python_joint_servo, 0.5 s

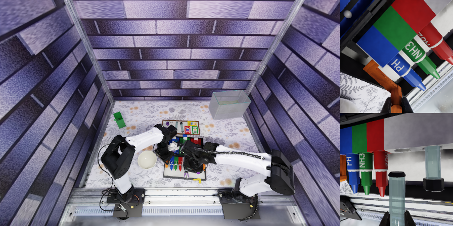R joints 63 82 57 -49 -10 78, 113 -29 100, -2 31 -95, -25 -92 -29, 17. L joints -42 98 68 -69 21 7, 158 86 80, -32 -16 -93, -68 -65 34, 14. Camera -143 68 886, 65 0 -76, 0 -100 0
right.servo_j([1.098, 1.435, 0.993, -0.856, -0.170, 1.366])
right.gripper.move(0.017)
left.servo_j([-0.735, 1.711, 1.180, -1.200, 0.363, 0.114])
left.gripper.move(0.014)

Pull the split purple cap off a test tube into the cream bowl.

right.servo_j([1.049, 1.355, 0.979, -0.947, -0.180, 1.317])
right.gripper.move(0.002)
left.servo_j([-0.759, 1.668, 1.133, -1.150, 0.332, 0.083])
left.gripper.move(0.000)
